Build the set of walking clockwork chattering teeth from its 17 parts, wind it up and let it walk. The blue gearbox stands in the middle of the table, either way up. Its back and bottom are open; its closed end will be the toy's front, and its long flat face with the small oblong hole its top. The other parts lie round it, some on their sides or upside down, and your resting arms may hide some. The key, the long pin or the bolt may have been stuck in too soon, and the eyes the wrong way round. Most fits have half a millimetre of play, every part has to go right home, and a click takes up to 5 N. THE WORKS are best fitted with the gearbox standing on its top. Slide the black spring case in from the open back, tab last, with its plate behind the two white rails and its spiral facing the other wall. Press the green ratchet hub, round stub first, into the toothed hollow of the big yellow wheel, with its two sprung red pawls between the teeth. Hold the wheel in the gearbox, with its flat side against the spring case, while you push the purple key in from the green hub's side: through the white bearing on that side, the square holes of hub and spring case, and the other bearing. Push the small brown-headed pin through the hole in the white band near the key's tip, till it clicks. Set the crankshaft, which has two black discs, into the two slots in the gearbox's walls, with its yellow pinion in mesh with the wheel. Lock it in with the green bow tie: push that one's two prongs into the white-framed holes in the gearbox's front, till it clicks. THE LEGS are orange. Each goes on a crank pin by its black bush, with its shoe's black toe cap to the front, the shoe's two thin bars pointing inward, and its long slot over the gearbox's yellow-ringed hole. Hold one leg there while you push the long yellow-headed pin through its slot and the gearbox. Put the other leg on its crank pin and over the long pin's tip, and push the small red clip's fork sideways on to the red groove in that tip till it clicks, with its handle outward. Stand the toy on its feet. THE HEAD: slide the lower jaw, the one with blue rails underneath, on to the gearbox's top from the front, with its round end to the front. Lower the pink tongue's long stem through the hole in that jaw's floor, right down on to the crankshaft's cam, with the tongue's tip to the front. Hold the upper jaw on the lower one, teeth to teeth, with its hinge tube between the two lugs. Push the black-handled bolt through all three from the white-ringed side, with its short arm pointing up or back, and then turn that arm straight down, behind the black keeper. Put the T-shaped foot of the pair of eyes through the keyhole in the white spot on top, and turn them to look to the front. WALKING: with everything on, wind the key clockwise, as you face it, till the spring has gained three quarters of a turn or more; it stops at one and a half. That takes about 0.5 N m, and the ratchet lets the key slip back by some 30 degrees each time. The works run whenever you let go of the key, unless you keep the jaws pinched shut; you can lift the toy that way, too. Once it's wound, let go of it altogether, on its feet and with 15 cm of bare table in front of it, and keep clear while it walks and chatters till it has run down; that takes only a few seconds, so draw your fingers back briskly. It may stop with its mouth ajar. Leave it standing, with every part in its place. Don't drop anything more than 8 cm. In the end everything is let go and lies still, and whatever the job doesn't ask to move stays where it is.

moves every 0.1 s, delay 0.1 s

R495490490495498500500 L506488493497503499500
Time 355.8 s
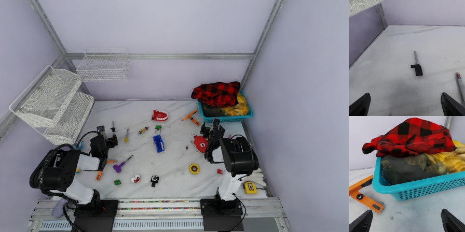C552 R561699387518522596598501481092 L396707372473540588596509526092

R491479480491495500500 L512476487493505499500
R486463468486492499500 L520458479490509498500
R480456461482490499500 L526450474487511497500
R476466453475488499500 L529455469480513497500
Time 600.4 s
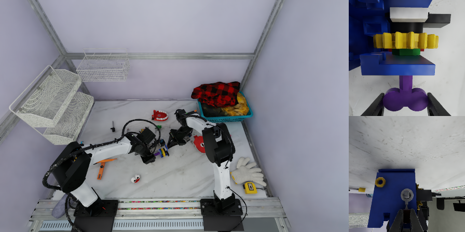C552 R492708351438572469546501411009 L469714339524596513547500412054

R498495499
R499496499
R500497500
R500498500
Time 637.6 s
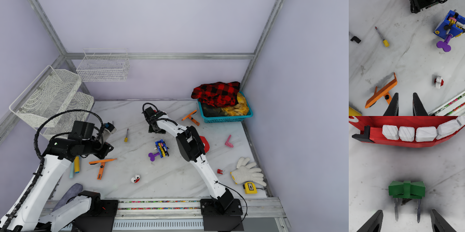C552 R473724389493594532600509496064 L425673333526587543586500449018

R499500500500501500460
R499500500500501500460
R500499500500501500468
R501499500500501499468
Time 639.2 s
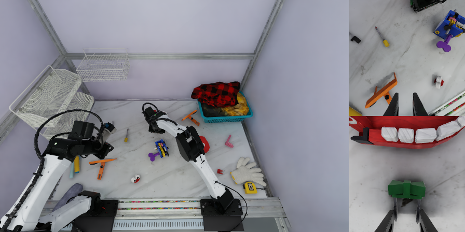C552 R473725390494594532600508495033 L425673333526587543586500449018

R501489500 L500500500500500500540
R501478499 L500500500500500500540
R501468497503496500490 L501500500500500500531
R500460496506493500490 L500500500500500500510
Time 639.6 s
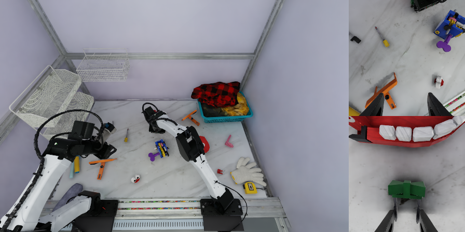C552 R474724389495595531600507495033 L425673333526587543586500449059

R501455493511488499490 L500500500500500500506
R499447491516483500490
R495445491521480500490
R491445494524478500490
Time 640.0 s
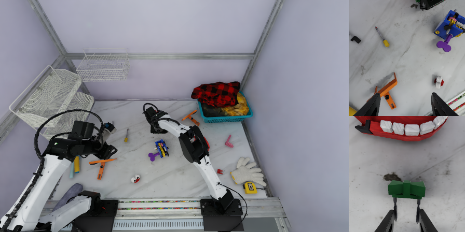C552 R478718384496594534600502504033 L425673333526587543586500449066

R489448497526477500490
R490452497526478499490
R492453497526478499490
R491451497527479498490
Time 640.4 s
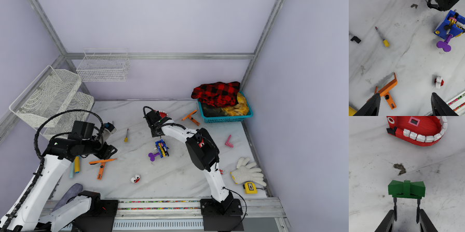C552 R479709379492587548597495525033 L425673334526587543586500449066

R491450497528480498490
R490449496529480498490
R491450495529481498490 L506500503497500497500
R493451494530482497490 L512499505493501493500
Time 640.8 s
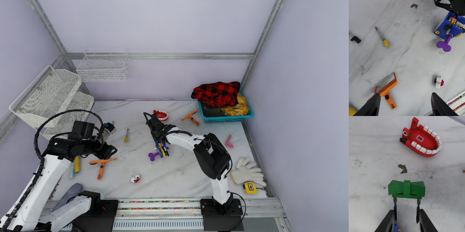C552 R480702374486578562589482542033 L425673334526587543586500449066

R493451494530484497490 L521499507489501488500
R493450493531484497490 L527499507486502484500
R493450492531486497490 L531498505483502482500
R494450491531486497490 L533497504482502481500
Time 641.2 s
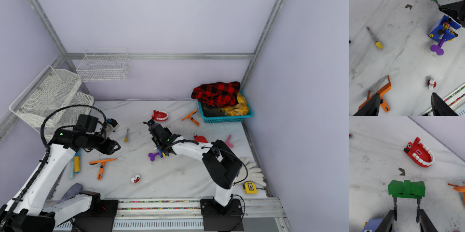C552 R481696369481565574578465551033 L429672337533588534585488449066

R495450489532488496490 L534497503480501480500
R496451488532489496490 L534497501479500480500
R496452486533491496490 L535496501478500480500
R497452486533492497490 L535495500478500480500
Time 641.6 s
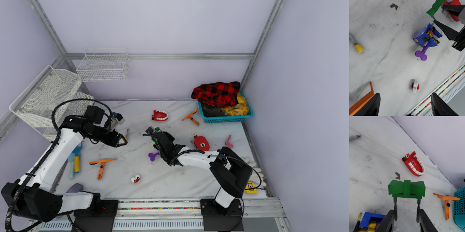C552 R482690363476549584566445552033 L437672342546587518582466454066

R499453484533494497490 L535495499477500480500
R501452482533496497490 L535495498476499480500
R502453480533498497490 L535494498475499480500
R503455479533499498490 L535493497475499480500
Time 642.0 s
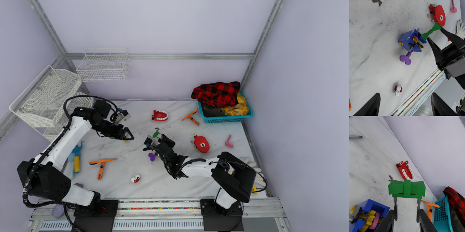C552 R483687356473531591552425541033 L446672346559580503576446464066

R505460480530501499490 L535492497475498481500
R506467482527503500490 L535492497474498481500
R504473489520503503490 L535491497473498482500
R503475494514503505490 L533491498473497482500
